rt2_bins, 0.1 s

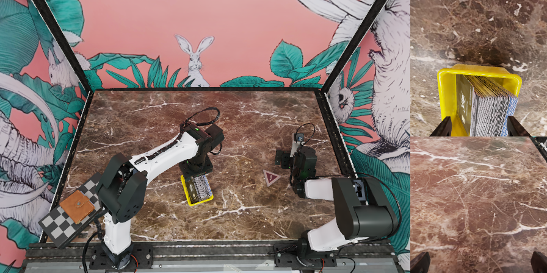R 379 -325 49, 86 -14 -50, -9 -99 11, 95. L 257 63 83, -2 5 -100, 39 -92 -5, 53. Camera -93 42 893, 54 -2 -84, -1 -100 1

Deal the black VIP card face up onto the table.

0 128 128 128 128 128 128 0 130 131 127 129 129 125 112
